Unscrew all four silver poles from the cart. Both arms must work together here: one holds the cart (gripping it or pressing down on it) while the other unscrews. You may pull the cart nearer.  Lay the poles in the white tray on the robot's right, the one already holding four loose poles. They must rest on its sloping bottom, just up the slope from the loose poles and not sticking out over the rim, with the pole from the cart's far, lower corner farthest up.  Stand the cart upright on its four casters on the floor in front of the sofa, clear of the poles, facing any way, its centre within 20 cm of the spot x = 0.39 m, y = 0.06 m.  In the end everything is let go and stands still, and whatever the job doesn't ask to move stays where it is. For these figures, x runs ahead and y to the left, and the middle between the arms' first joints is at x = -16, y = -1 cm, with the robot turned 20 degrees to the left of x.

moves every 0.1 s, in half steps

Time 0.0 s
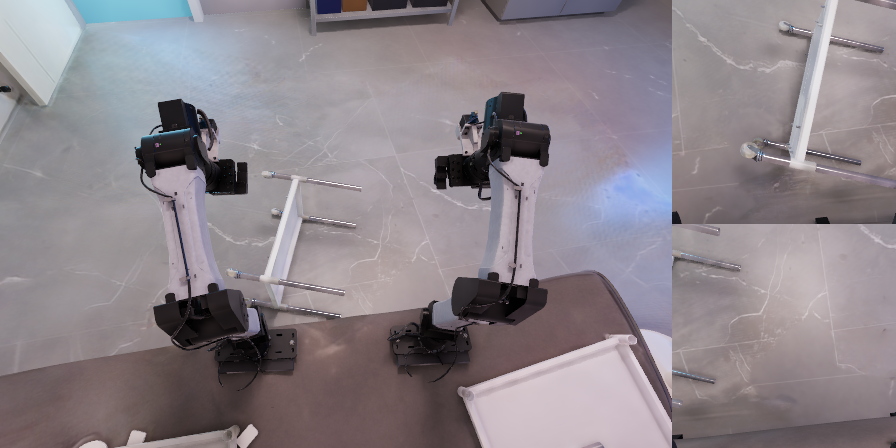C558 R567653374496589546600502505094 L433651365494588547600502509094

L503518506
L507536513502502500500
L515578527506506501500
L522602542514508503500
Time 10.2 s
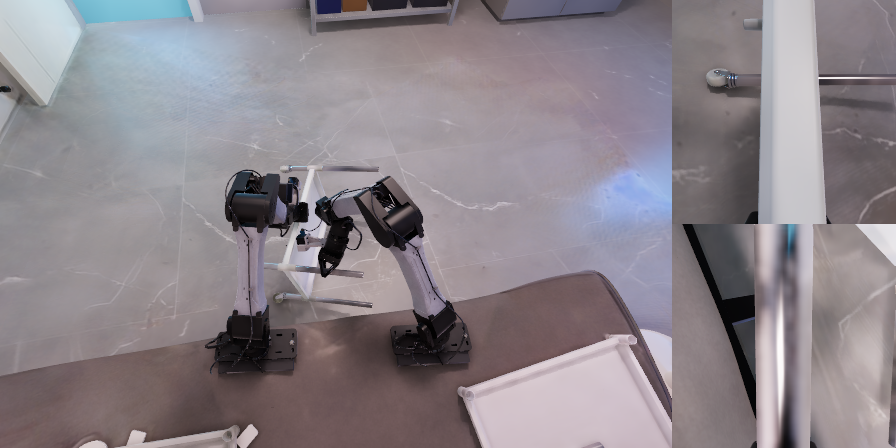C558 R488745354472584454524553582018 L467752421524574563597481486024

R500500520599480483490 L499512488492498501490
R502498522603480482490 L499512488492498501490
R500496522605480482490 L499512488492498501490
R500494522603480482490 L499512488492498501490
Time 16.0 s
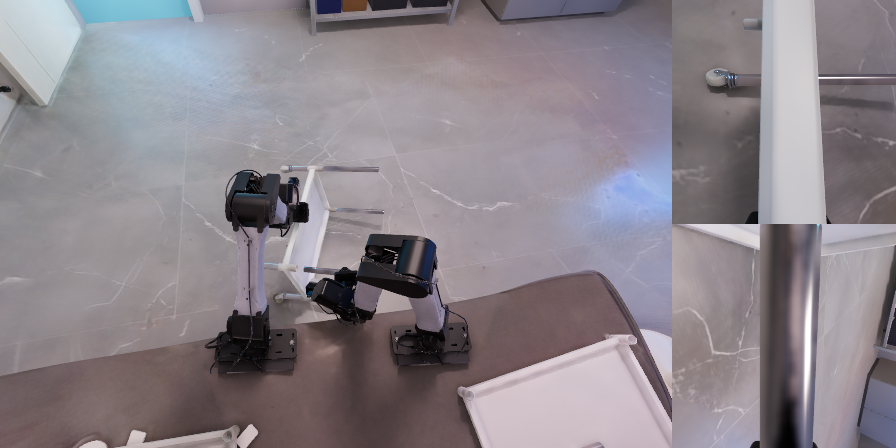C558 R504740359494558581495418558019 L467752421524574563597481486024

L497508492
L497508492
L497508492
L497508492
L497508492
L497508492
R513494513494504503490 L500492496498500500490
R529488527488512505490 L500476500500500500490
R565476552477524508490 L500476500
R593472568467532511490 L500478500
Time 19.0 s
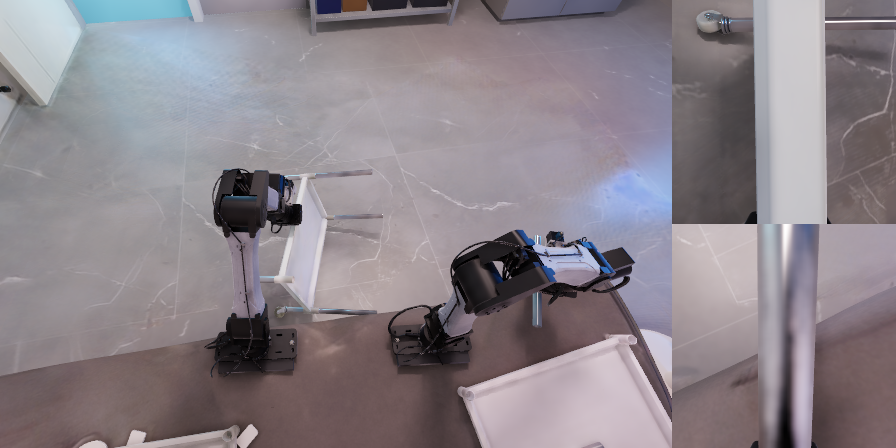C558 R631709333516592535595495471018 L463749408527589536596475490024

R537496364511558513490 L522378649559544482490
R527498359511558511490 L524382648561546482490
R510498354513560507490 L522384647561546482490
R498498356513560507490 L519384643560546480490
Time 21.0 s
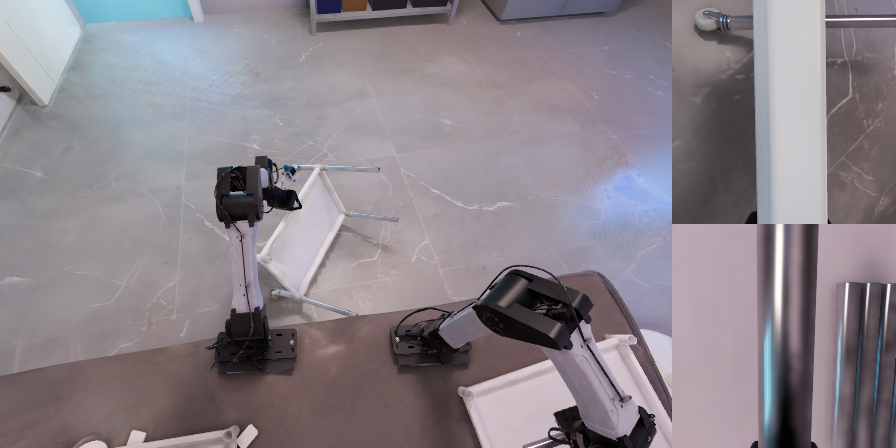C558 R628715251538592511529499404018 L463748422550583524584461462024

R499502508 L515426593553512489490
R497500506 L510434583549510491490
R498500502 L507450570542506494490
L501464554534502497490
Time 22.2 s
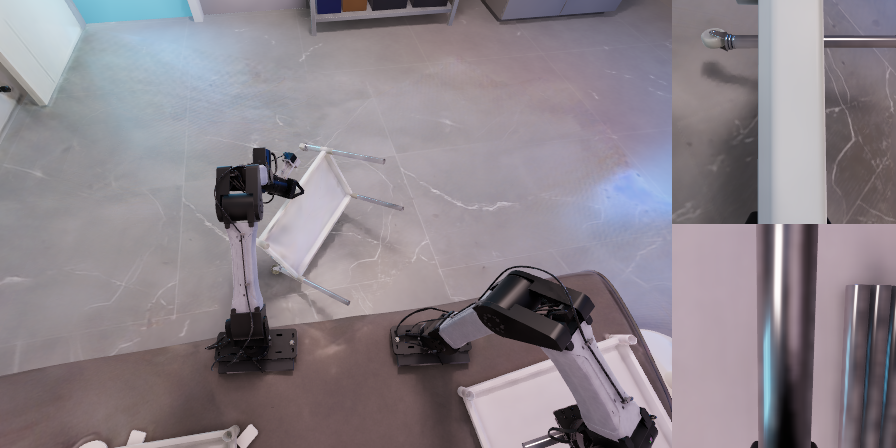C558 R628715252538592513529501404018 L465741433556573539580466450024

L498494500
L498496502
L498496502
L498496500
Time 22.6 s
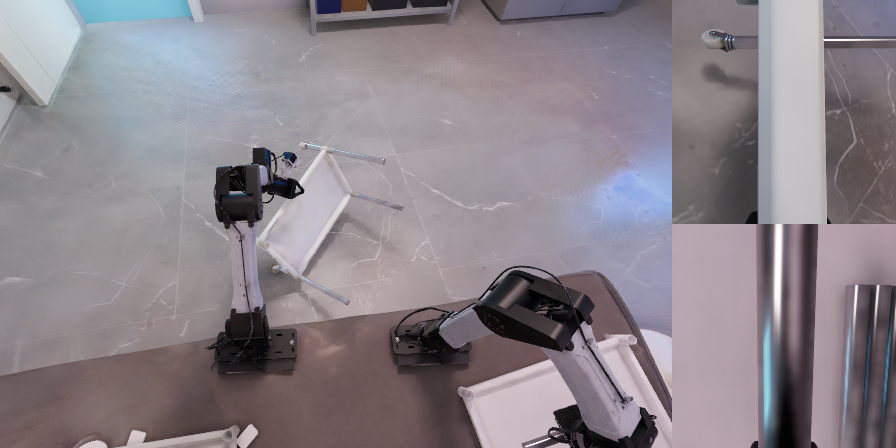C558 R628715252538592513529501404018 L465740434556573540580467449024

hold
hold
L498502496494498501490
L499506494494498501490
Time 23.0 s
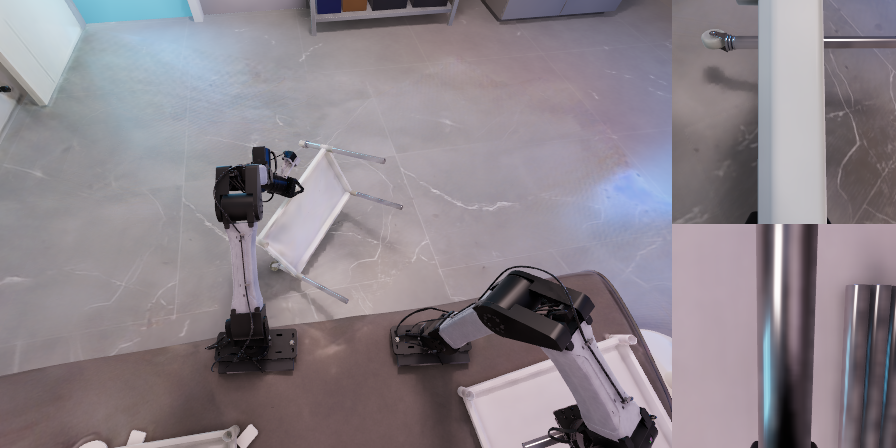C558 R628715252538592513529501404018 L465739434555573541580469449024

L499506494494498501490
L499506494
L500504496
hold
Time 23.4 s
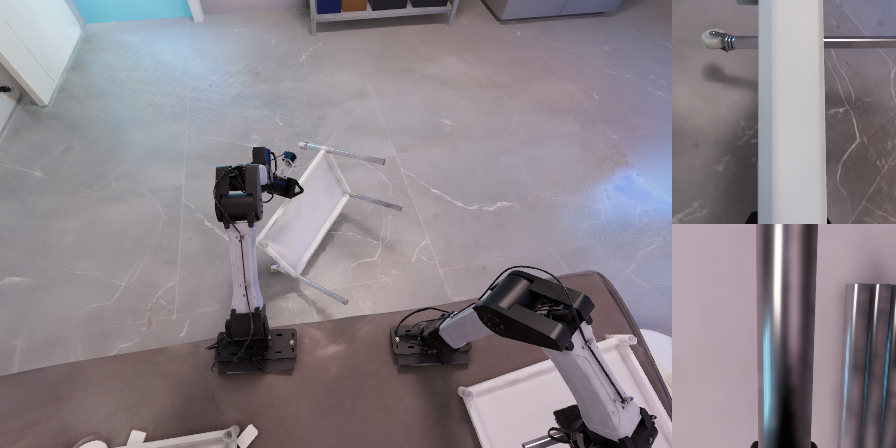C558 R627715252538592513529501404018 L465740434554574540580468449024

hold
hold
hold
hold
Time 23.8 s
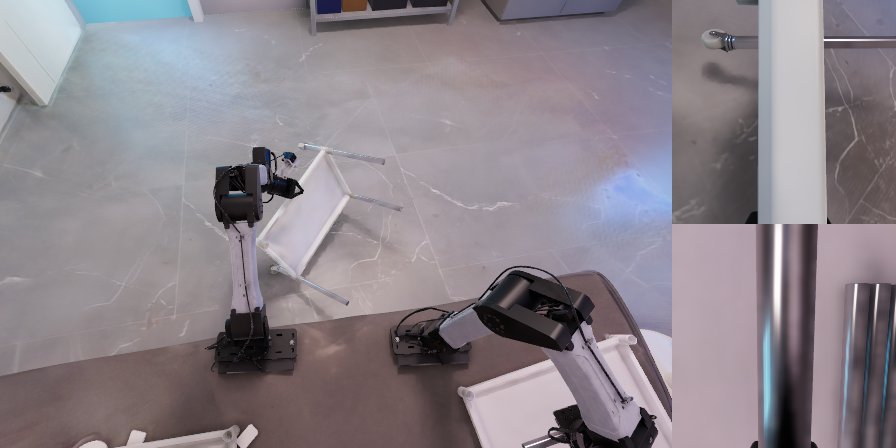C558 R627715252538592512529501404018 L465740433554574539580468450024

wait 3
R499520494 L500512502
R501540486 L500524502
R502580476502502498490 L500538502
R499612468 L500550502
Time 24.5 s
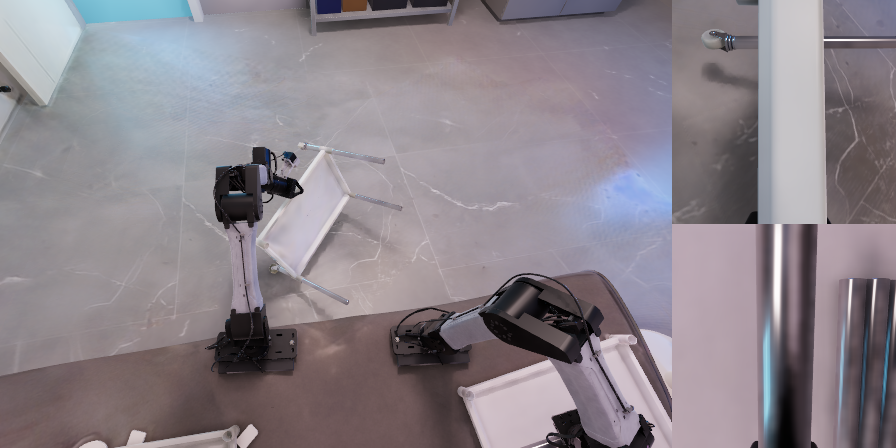C558 R628722249537592513528502404018 L465740434554574540581468450024

R498608474 L500562500
R502582478497498494490 L502574498
R509540485495498490490 L501580492
R509518491495498490490 L501584488494502499490
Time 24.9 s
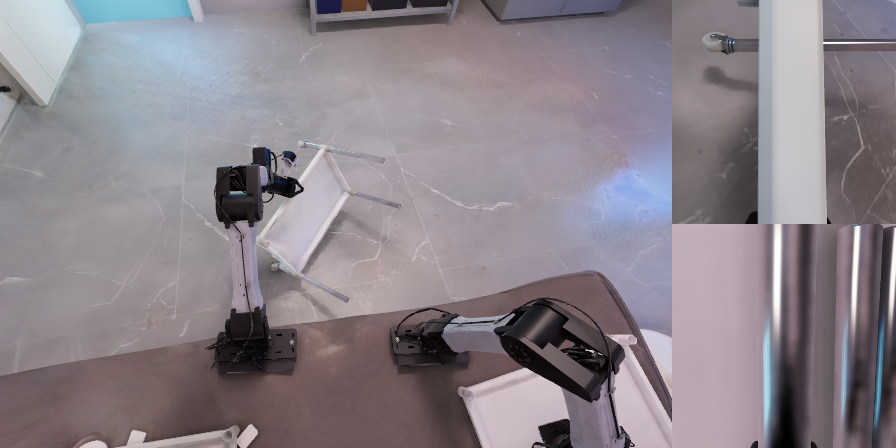C558 R628734245537592512527502404018 L465741436554572543581469450024

R504514502499498494490 L501588486494502501490
R499516510 L502590480492504501490
R495518514504498498514 L502590476492504501490
R493514515504498498510 L502588474490504501490
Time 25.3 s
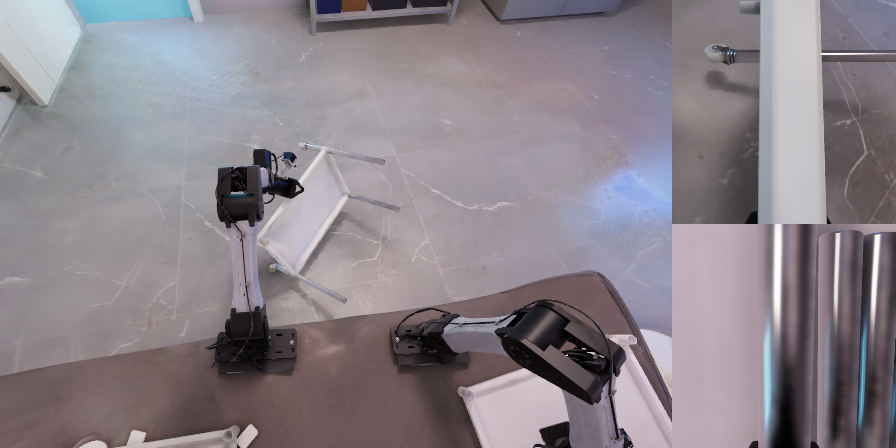C558 R628735244539592510527500404025 L465743437555571544581469450024

R494490517504498498508 L502584474490504503490
R494468517506498499500 L502580474490504503490
R486426542506498499512 L500576474490504503490
R482382562504498498512 L500574474490504503490
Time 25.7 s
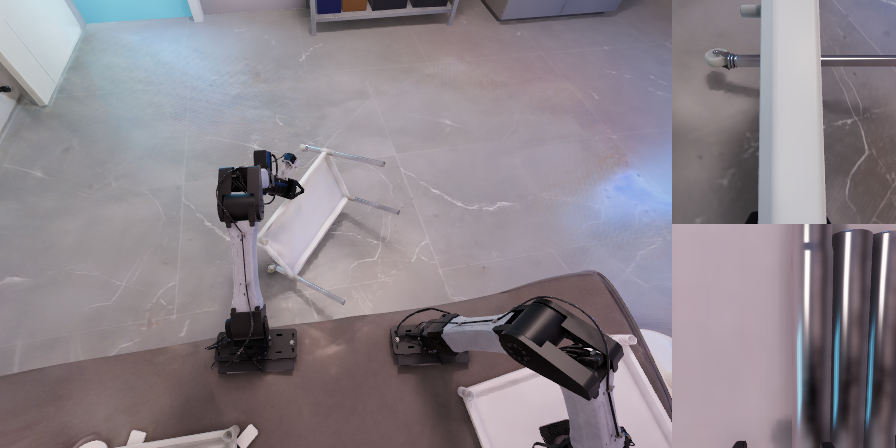C558 R627731246538592511527500404036 L465744437555571544581469450024

R481360598502492496523 L500574474490504503490
R482364630504488498517 L502574474490504503490
R501414665510470503514 L500570474490504503490
R517460681515458509506 L500560474488502503490
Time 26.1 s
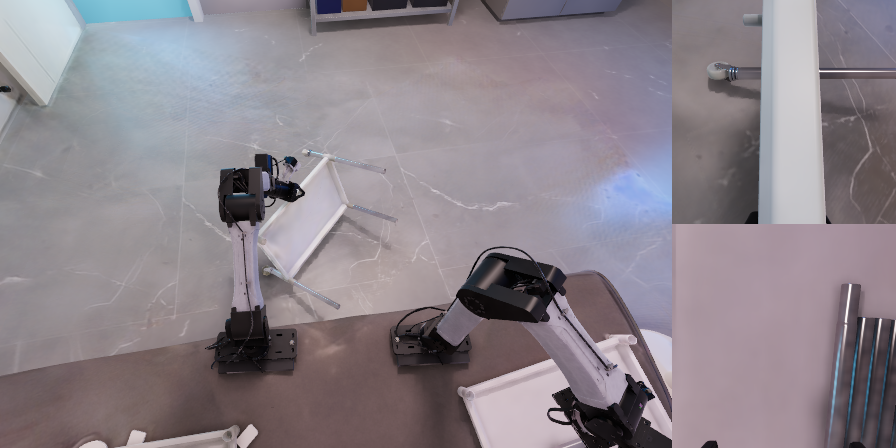C558 R631708263543590511538493408060 L465749436555572543580469449024

R526498688515446513505 L498542476490500501490
R526510686511440513500 L498522482492500501490
R515508683509438507500 L499520484492498501490
R505506680507438505500 L499520484492498501490
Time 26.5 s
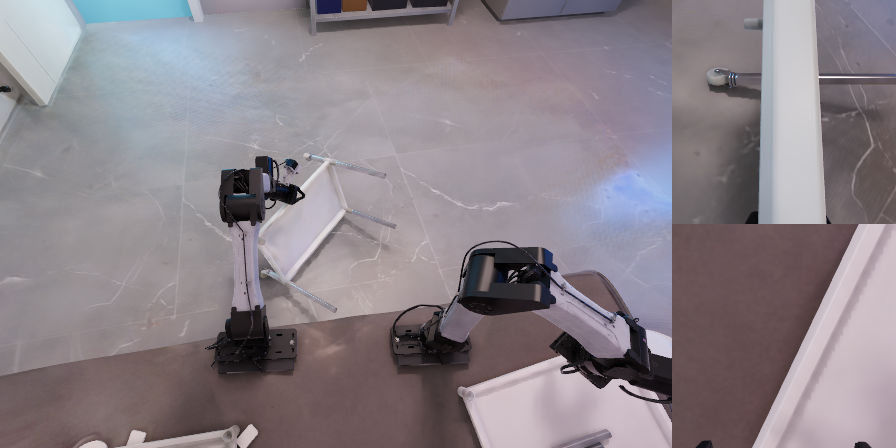C558 R637708294532591528569498428063 L465750436555572542580469448024

R488506676506438503500 L499520484492498501490
R476506675506438503500 L499520484492498501490
R458506673504438504506 L499520484492498501490
R446506672504436504506 L499520484492498501490
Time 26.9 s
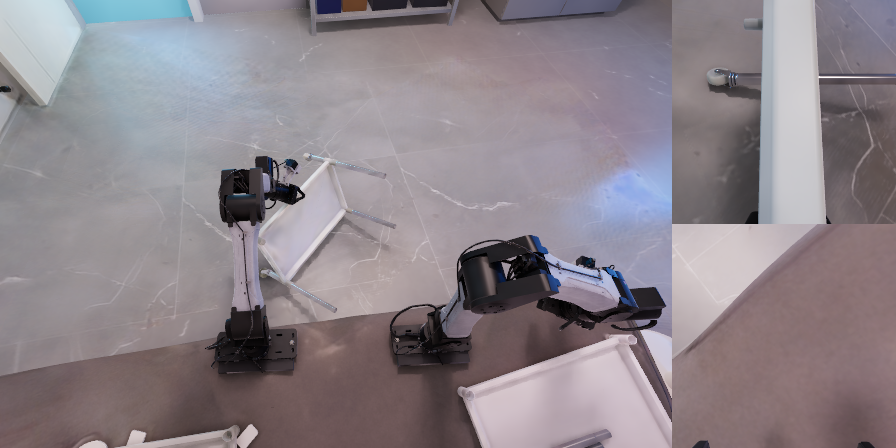C558 R635708324519591538591498459067 L465750436555572542580469448024

R425508662505436506505 L499520484492498501490
R410508653505438506500 L499520484492498501490
R393514641505440510500 L499520484492498501490
R380522634505440512500 L499520484492498501490
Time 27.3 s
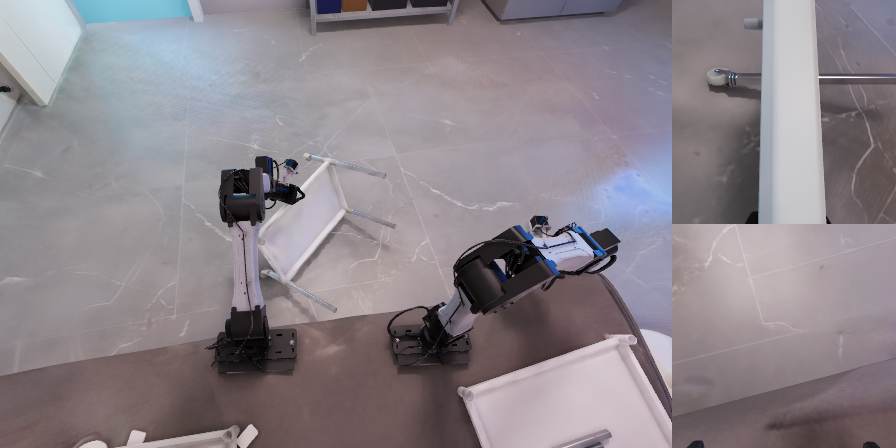C558 R621708351503591542600499496070 L465750436555572542580469448024

R369536621502446520500 L499520484492500501490
R366548613500450524500 L499520484492498501490
R363562603497456528500 L499520484492498501490
R360568595497460532500 L499520484492498501490
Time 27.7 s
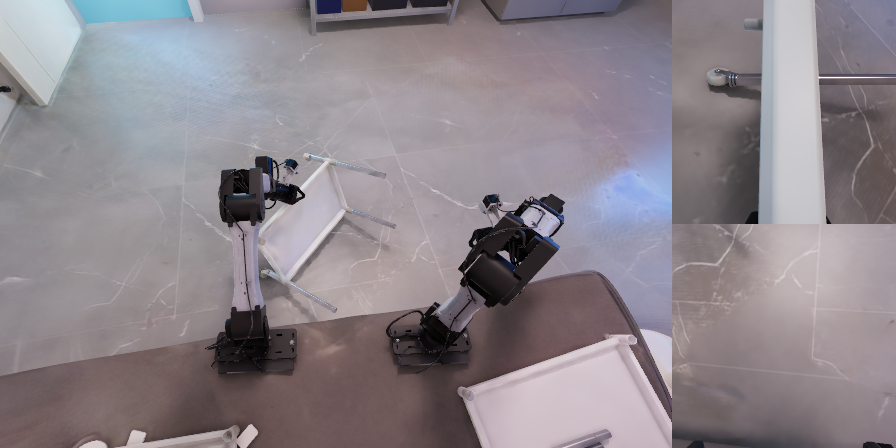C558 R599715371481590538596509527070 L465750436555572542580469448024

R359578586493466537500 L499520484492500501490
R361586579490472539500 L499520484492500501490
R362592567486478542500 L499518484492500501490
R363592565484482544500 L499520484492498501490
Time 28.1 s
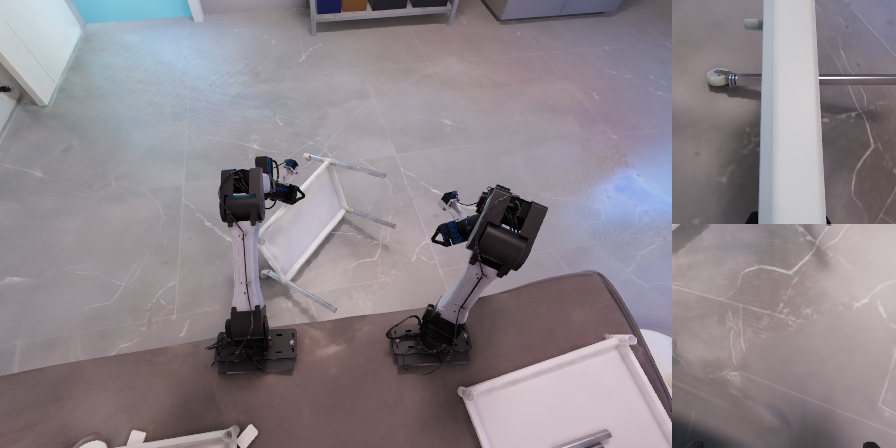C558 R576731382458588523585530543070 L465750436555572542580469448024

R363588557482486542500 L499518484492500501490
R358586550480488540500 L499518484492500501490
R351586534475488538500 L499518484492500501490
R347586522472488539500 L499518484492500501490
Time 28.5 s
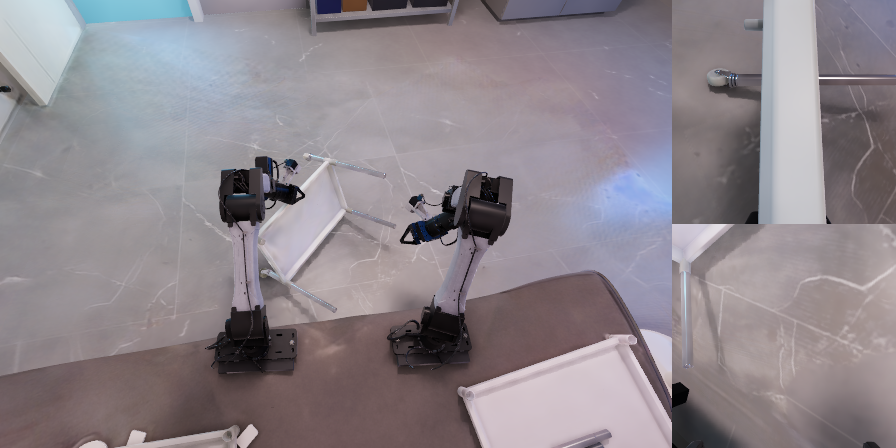C558 R553748388441581506573550546070 L465750436555572542580469448024

R346586508467488537500 L499518484492500501490
R347586496463488534500 L499518484492500501490
R345584480461488532500 L499518484492500501490
R346582468458488528500 L499518484492500501490
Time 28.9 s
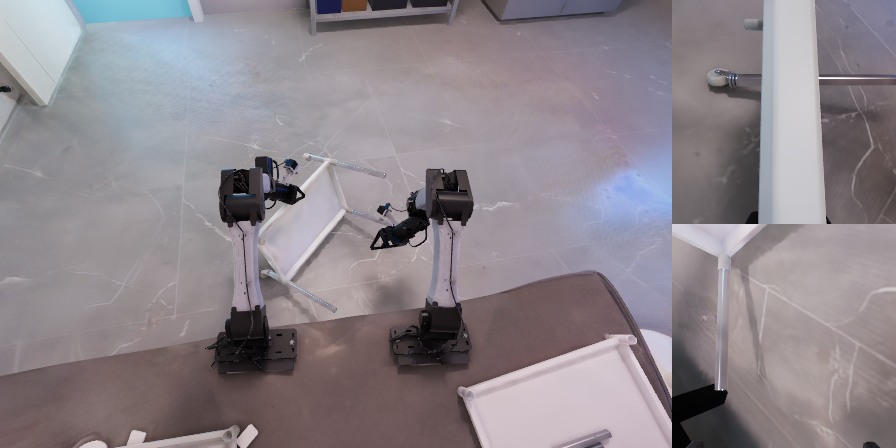C558 R529765388432571486561567543070 L465750436555572542580469448024

R349580452454488526500 L499518484492500501490
R352580444452490523500 L499518484492500501490
R357578429448490519500 L499518484492500501490
R360576417443490515500 L499518484492500501490
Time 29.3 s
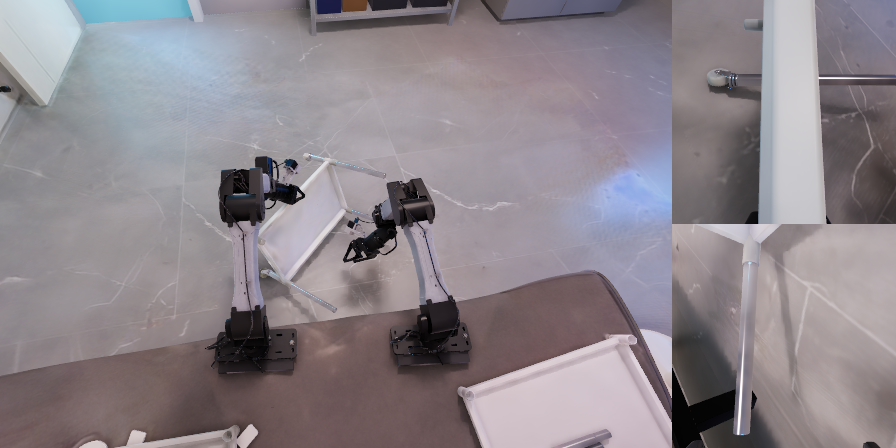C558 R505781382429561466550579536070 L465750436555572542580469448024

R366574404441490510500 L500518484492500501490
R374572395440490508500 L499518484492500501490
R387564388444492503500 L499518484492500501490
R397558387448494501500 L499518484492500501490
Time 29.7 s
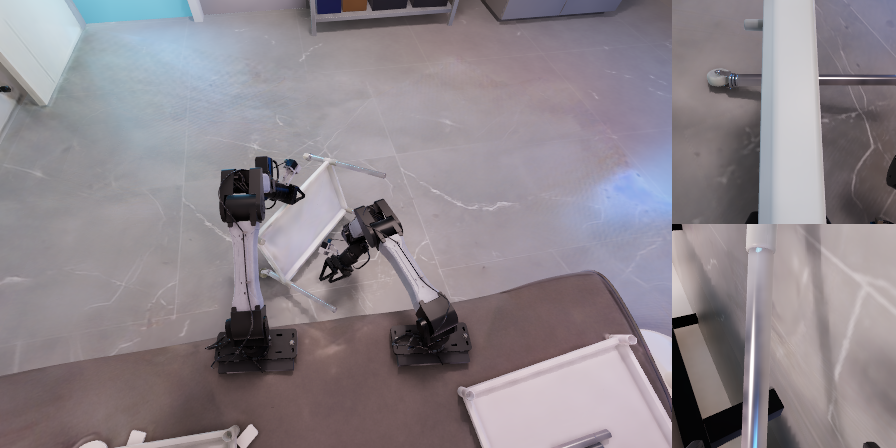C558 R484796368431550447545586524070 L465750436555572542580469448024

R423538405460500498500 L499518484492500501490
R443524427470504499500 L499518484492500501490
R470506459480508500500 L499518484492500501490
R486500481486508501500 L499518484492500501490
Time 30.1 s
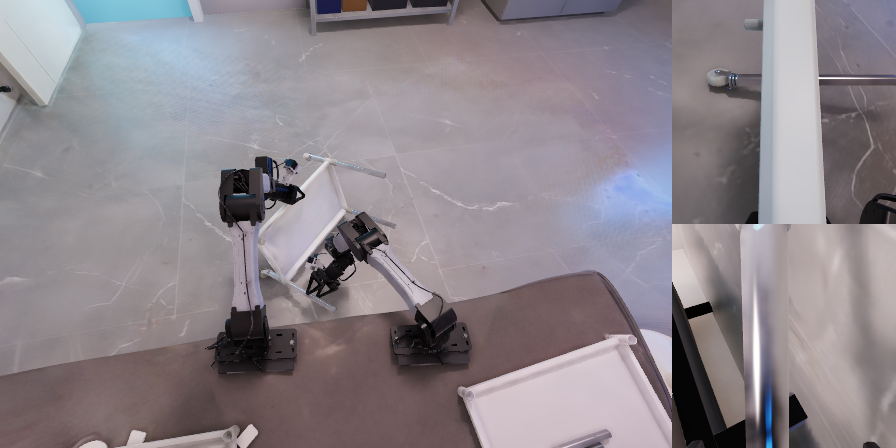C558 R474801357433546441545588516070 L465750436555572542580469448024

R503500486486508499500 L499518484492500501490
R504498484488504499500 L499518484492500501490
R506498481488504501500 L499518484492500501490
R506498481490502501500 L499518484492500501490
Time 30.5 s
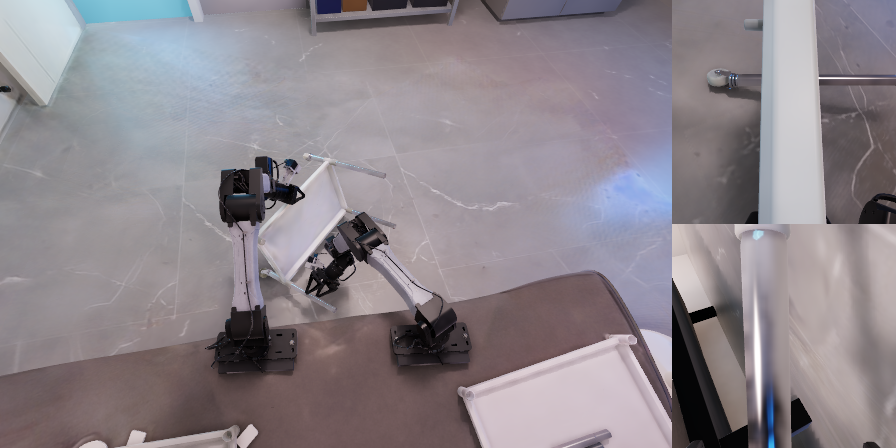C558 R474800357432544441546588514070 L465750436555572542580469448024

R506500483490502501500 L499518484492500501490
R507500487492502501500 L499518484492500501490
R505500491 L499518484492500501490
R505500493 L499518484492500501490
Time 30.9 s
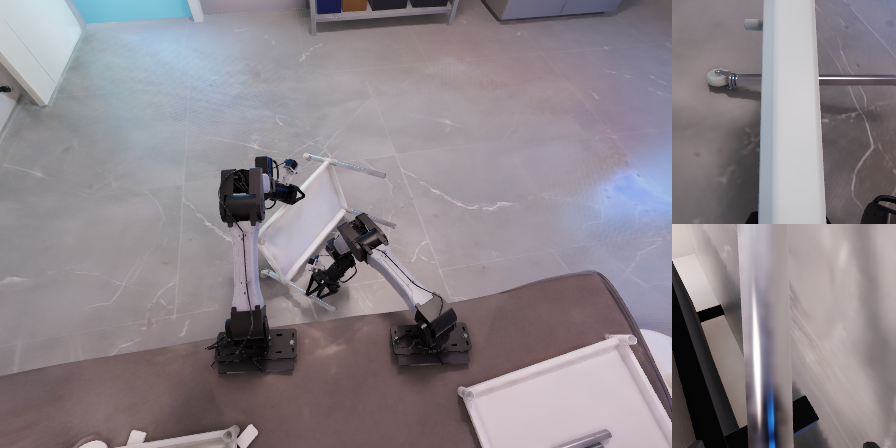C558 R474800356431542441545589511070 L465750436555572542580469448024

R504500496 L499518484492500501490
L499518484492500501490
L499518484492500501490
L499518484492500501490
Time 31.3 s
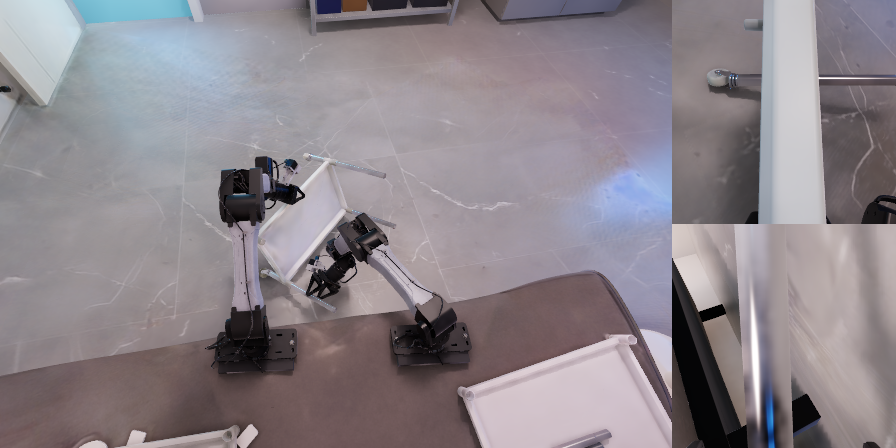C558 R474800355431542441545589510070 L465750436555572542580469448024

L499518484492500501490
L499518484492500501490
R484504498504498504500 L499518494496500500490
R465508493507496507500 L500516502500500500490
R467506495507496507500 L500516502
R474504498507498507500 L500514502
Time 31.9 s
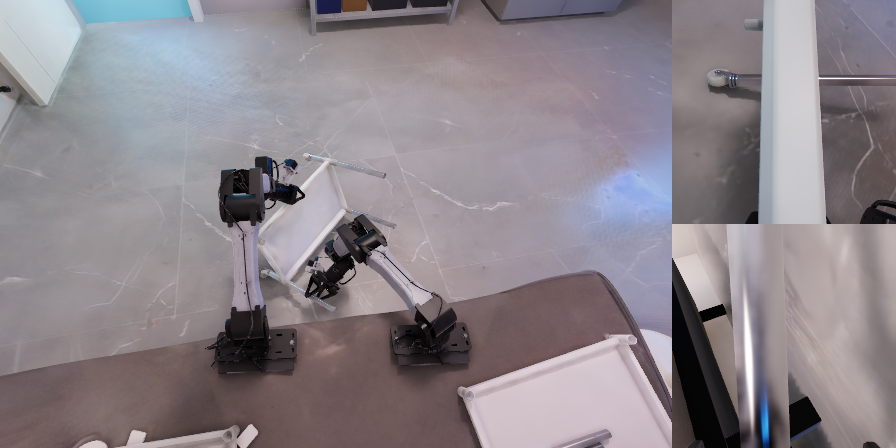C558 R473801354431541440545589510070 L465750436555572543580469448024

R478500506507498505460 L500516502
R483498512507500505460 L500516502
R485496509507500505460 L500514502
R485498509507498505468 L500516502
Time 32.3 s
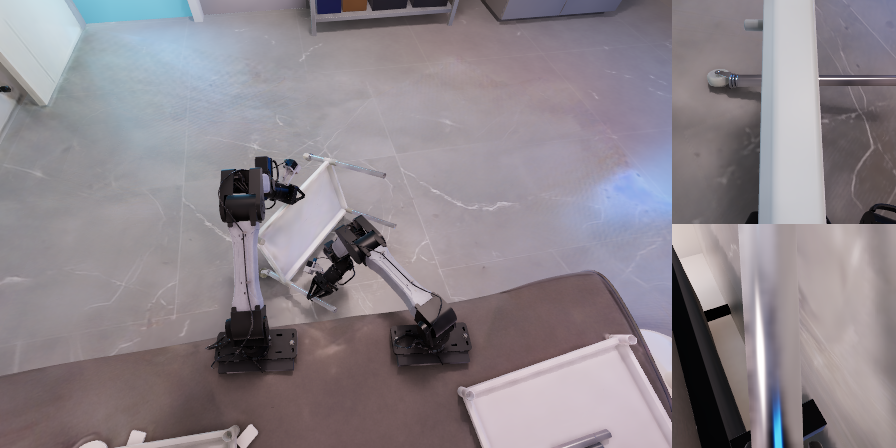C558 R472800354430539440542590508021 L465750436556571543580469448024

R489502509508498503477 L500516500
R495508509510498497482 L500516500
R497506508508498497482 L500516500
R499506506508498497482 L500516498
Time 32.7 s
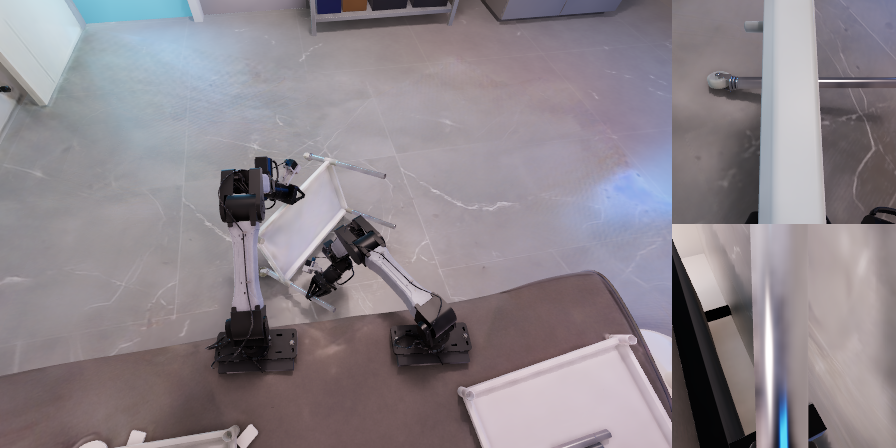C558 R471800354430539441542590510019 L465750436556571543579469448024

R501504506513496493490 L500516498
R501506506521492488490 L500516498
R503506506538486474490 L500514498
R505506508555480461490 L500514498
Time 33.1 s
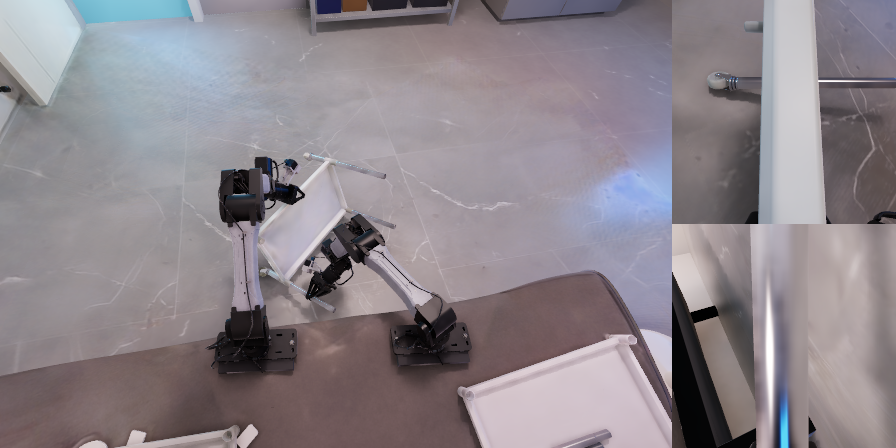C558 R471801355434548443546587519019 L465750437556571543579469447024

R507508509574474449490 L500514498
R509510511583470442490 L498514498
R509510513587470442490 L498514498
R511508515587468442490 L498514498
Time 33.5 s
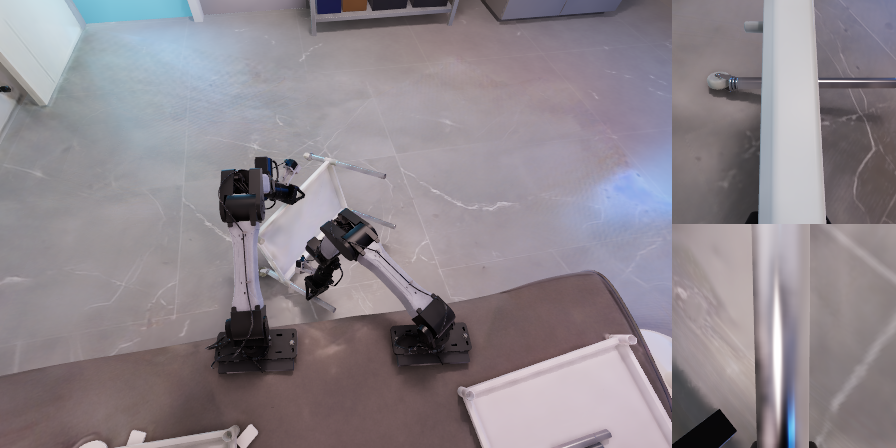C558 R473803356461583461561555557019 L465750437556571543579469447024

R512506517587468442490 L498514498
R512502519589468441490 L498514498
R516500519589468441490 L500514498
R518496518591466441490 L500514498
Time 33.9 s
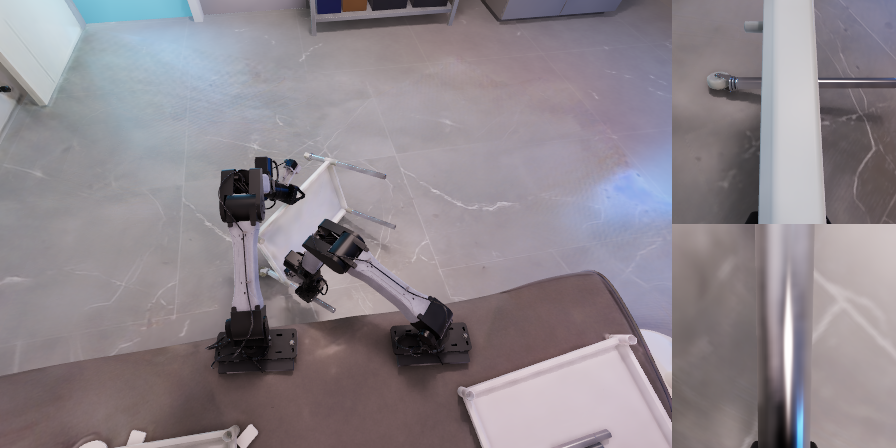C558 R474804358493600499559505580019 L465750437556571543579469447024

R520494516583468444490 L500514498
R522490516578468449490 L498514498
R517490514559476460490 L498514498
R513490513543482470490 L498514498
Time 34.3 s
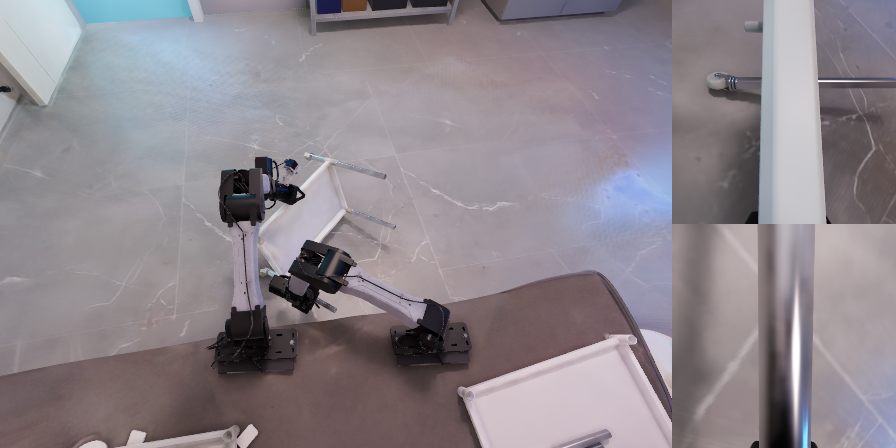C558 R476802360514592536543462582019 L465750436556571543579469447024

R511492509524488480522 L498514498
R509494507513494487522 L498514498
R507494507507496491519 L498514498
R512498503503498492500 L498514498
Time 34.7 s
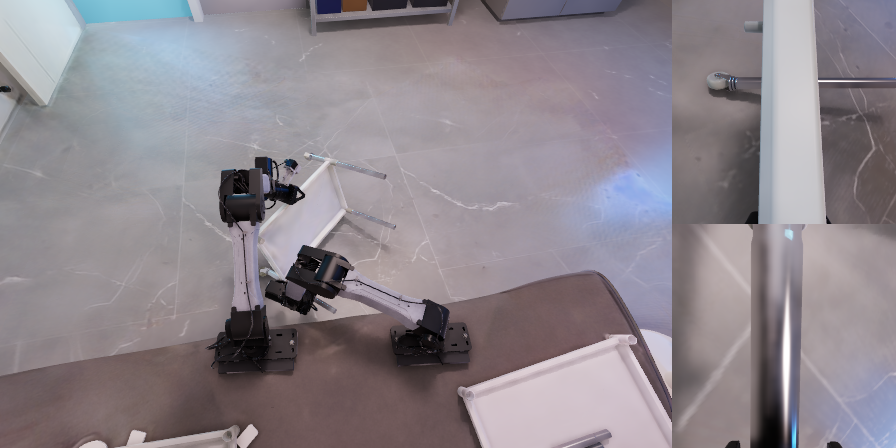C558 R475801362515589544539454580039 L465750436556571543579469447024

R518502498501498492500 L498514498
R518502496499498492500 L498514498
R518504496499498492500 L498514498
R516504495497498492500 L500514498
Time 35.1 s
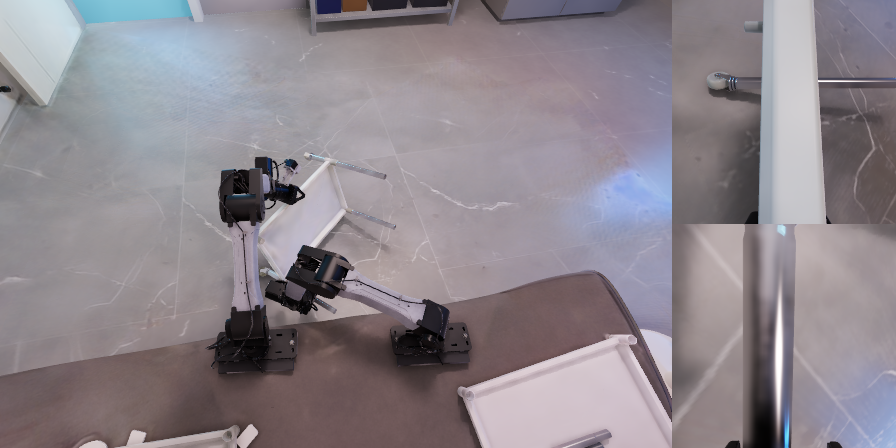C558 R476801362517588545538452579039 L465750436556571543579469447024

R514504495 L498514498
R510504495 L498514498
R506502497 L498514498
L500514498
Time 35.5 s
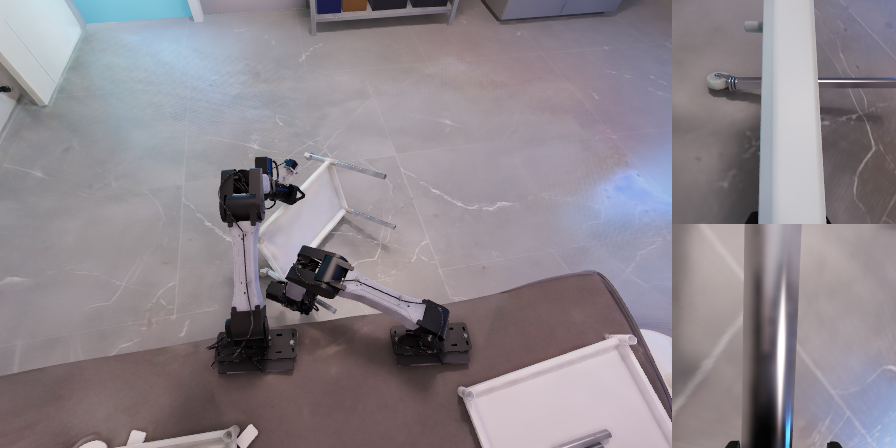C558 R477801362519588544536452580039 L465750436556571543579469447024

L498514498
L498514498
L498514498
L498514498
L498514498
L498514498
L500514498
L500514498
R496504496500502502500 L498514498
R495508492502504502500 L498514498
R495508492 L498514498
R493504495 L498514498
R488498501502502504476 L498514498
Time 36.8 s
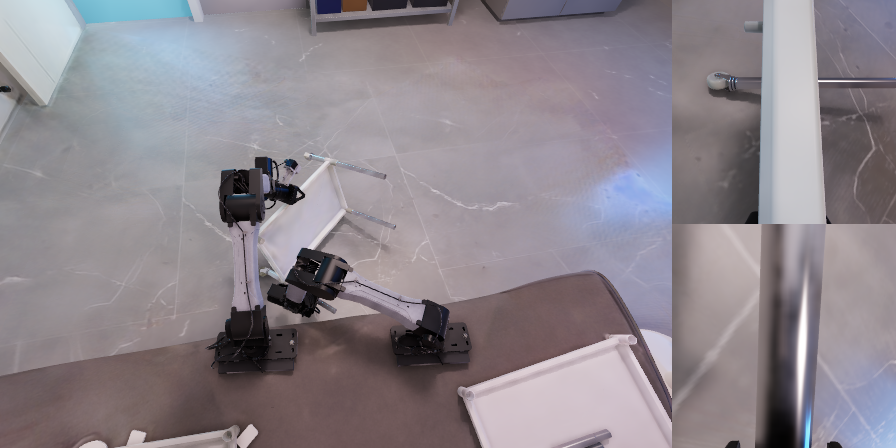C558 R479803360520588544535452580034 L465750436556571543579469447024

R486494505503502506476 L498514498
R486494505503502506487 L498514498
R486496503503502506500 L500514498
R486496503 L498514498
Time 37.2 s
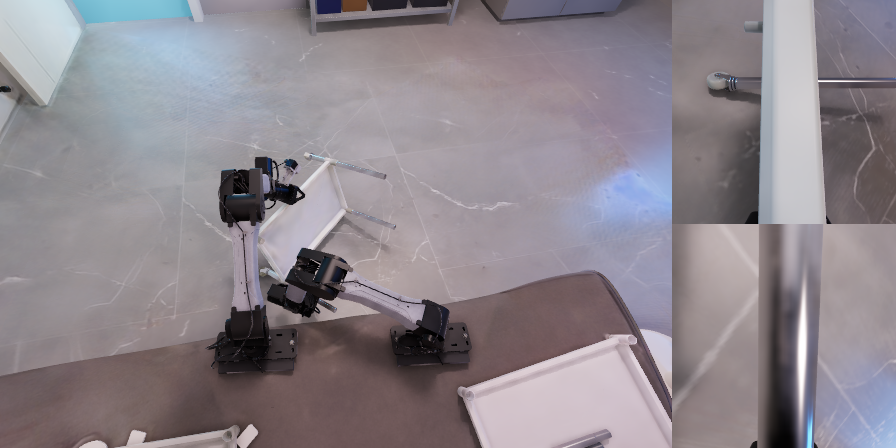C558 R479803360520588544536452580019 L465750436556571543579469447024

R486496503 L498514498
R499492494500504500500 L498514498
R513488487497508494500 L498514498
R532480473497506494500 L498514498
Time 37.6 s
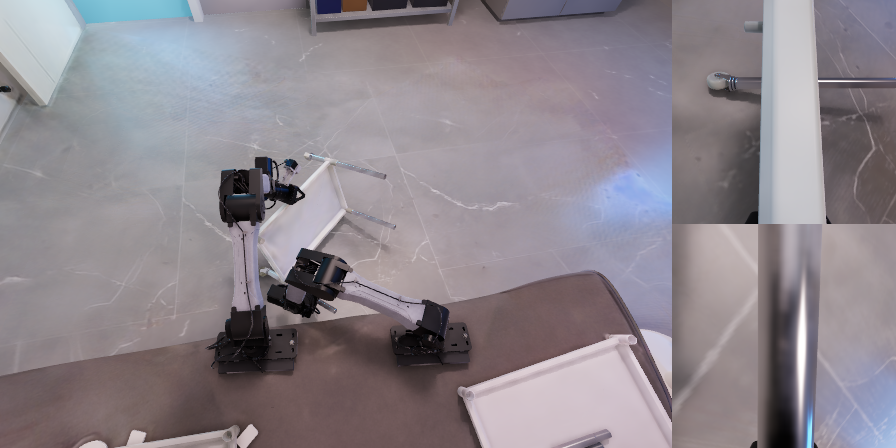C558 R479803360521588544538452579019 L465750436556571543579469447024

R549474463497504494500 L500514498
R557470461495502494500 L500514498
R547470465 L498514498
R518476482498500500482 L498514498
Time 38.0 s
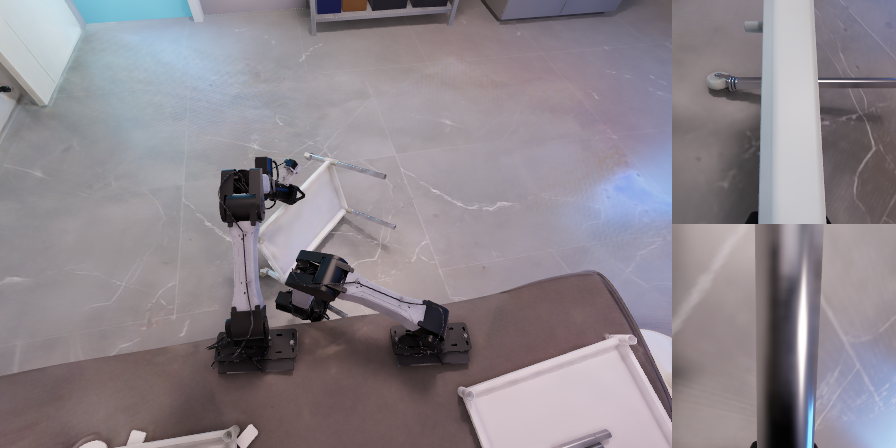C558 R490801353526587542536451580018 L465750436556571543579469447024

R495478494500502504482 L498514498
R478478504501502508483 L498514498
R476478504501500508483 L498514498
R478478504501500508483 L498514498
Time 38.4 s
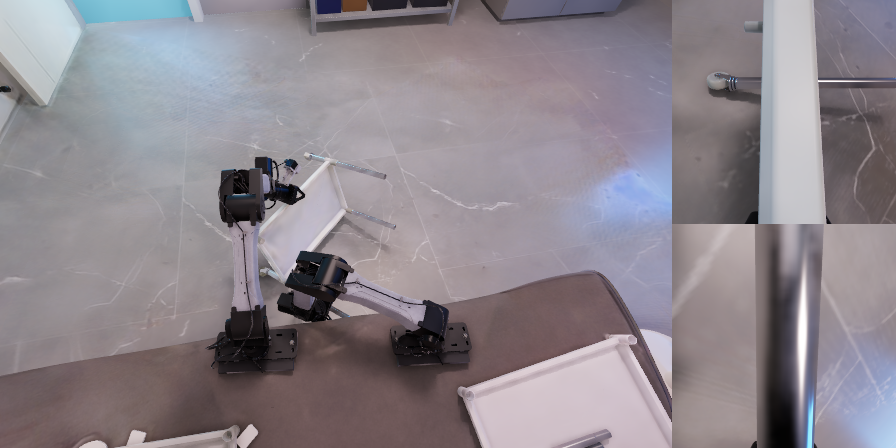C558 R490801353526587542536451579018 L465750436556571543579469447024

R478478504501500506490 L500514498
R484482503 L498514498
R494490501 L498514498
R504498498 L498514498
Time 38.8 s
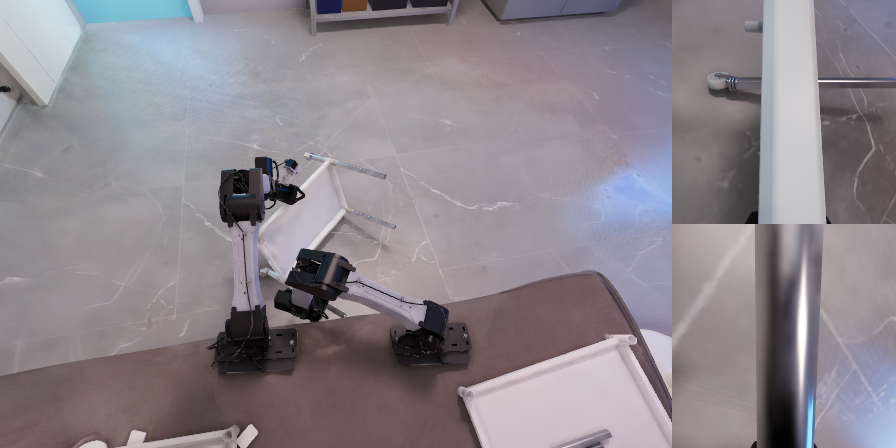C558 R487798354523588543538452579018 L465750436556571543579469447024

R508502495 L500514498
R508502497 L500514498
R508502497 L498514498
R508502497 L498514498
R506502497 L498514498
R504502500 L498514498
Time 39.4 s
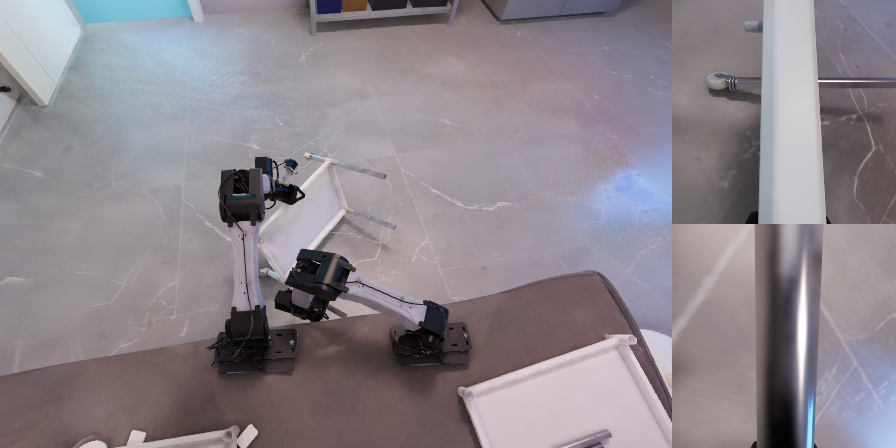C558 R488798353524588542537452579018 L465750436556571543579469447024

L498514498
L498514498
L498514498
R513490515498502502490 L500496500498498500490
R525478528496506504490 L502476500500500500490
R552448559493512511490 L502476500
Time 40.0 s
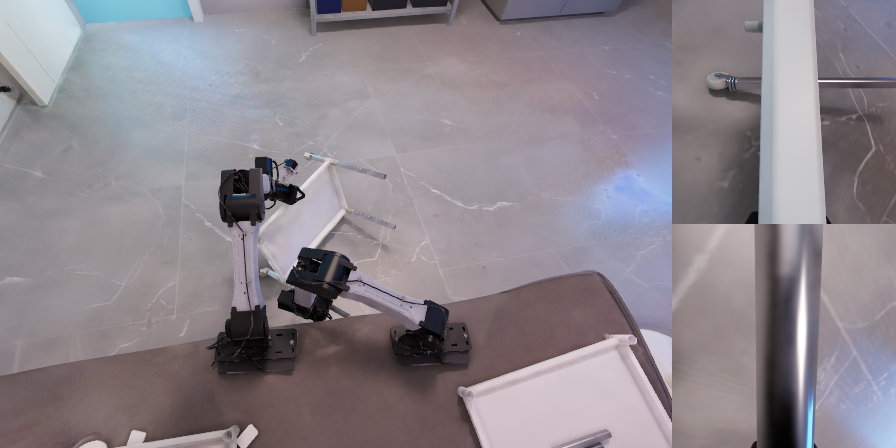C558 R493797353526588540538453580018 L465750436556571543579469447024

R563420593492518517490 L500478500
R577400611492520525490 L500478500
R579396613495518529490 L500478500
R588400598495514531490 L500478500
